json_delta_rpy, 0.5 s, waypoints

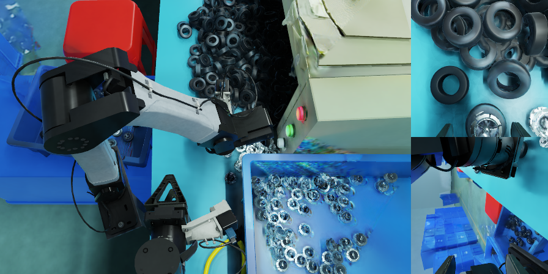R 135 140 178, 33 88 -33, -5 -34 -94, 47. L 295 290 28, 21 53 -82, 92 -40 -3, 52. Camera 142 -8 744, 14 36 -92, 93 -37 0

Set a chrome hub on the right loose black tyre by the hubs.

{"right": {"position": {"x": -0.6, "y": 0.5, "z": -0.1}, "rotation": {"roll": 0.0, "pitch": -0.1, "yaw": 0.3}, "grip": 0.52}, "left": {"position": {"x": 2.6, "y": 1.1, "z": -2.0}, "rotation": {"roll": -11.3, "pitch": 3.8, "yaw": -0.4}, "grip": 0.58}}
